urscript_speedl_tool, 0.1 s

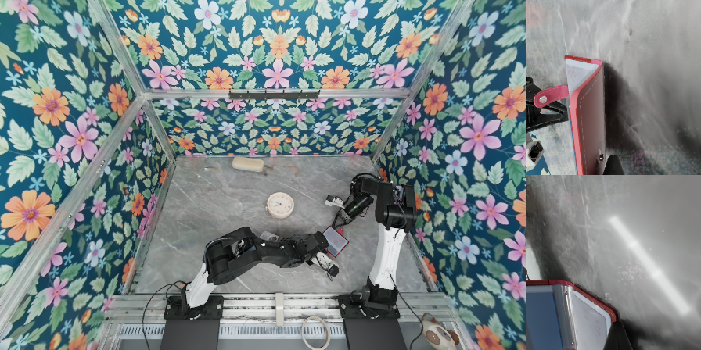R 320 899 422, -63 69 -35, 53 71 46, 0. L 232 874 316, 61 69 39, -51 72 -47, 0. Camera 911, 0 78 62, 100 0 0

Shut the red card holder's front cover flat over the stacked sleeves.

speedl(in_tool([0.000, 0.000, 0.000, 0.00, 0.00, 0.00]), a=5) # right
rq_move(255) # right
speedl(in_tool([0.010, -0.051, 0.017, -0.04, 0.00, 0.00]), a=5) # left
rq_move(255) # left
